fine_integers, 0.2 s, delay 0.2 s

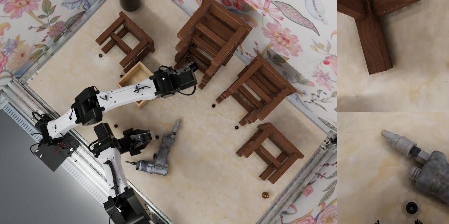R 255 15 45, 73 -34 -59, -47 -88 -7, 33. L 505 101 61, 43 22 -88, -19 -92 -33, 13. Camera 277 -71 1146, 10 8 -99, 67 -74 0
25491,1486,4500,25789,-6969,13340,3266,50490,10116,6110,-27686,3797,-5878,1343

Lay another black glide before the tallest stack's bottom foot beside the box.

24124,646,4290,25241,-6392,13039,3316,51043,10848,5066,-27370,3739,-5790,740
